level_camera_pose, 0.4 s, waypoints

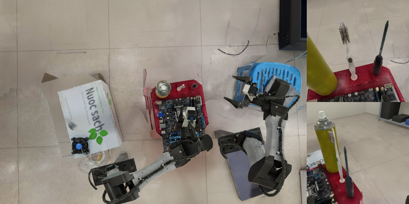R 321 1143 103, -91 17 38, 39 2 92, 92. L 142 1163 14, 4 45 89, 100 3 -5, 41. Camera 1794, 0 100 4, 100 0 0
R580786276409517538539502592092 L535791254504545589600503495041

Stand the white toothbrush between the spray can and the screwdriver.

R580786276409517538539502592093 L536789254504544590600500495041
